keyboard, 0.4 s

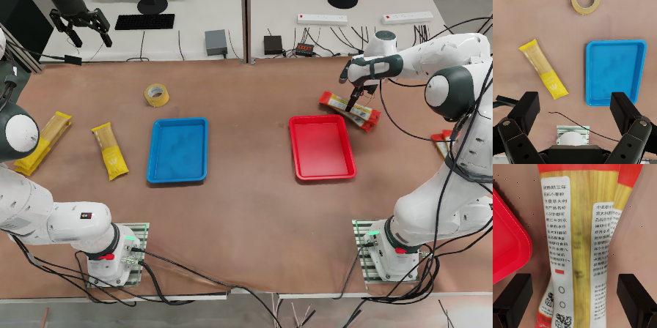R 476 998 805, -1 100 -2, 50 2 87, 83. L -509 591 730, -2 100 -1, 100 2 2, 83. Camera 1073, -2 90 44, 100 2 0

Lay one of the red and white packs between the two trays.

-
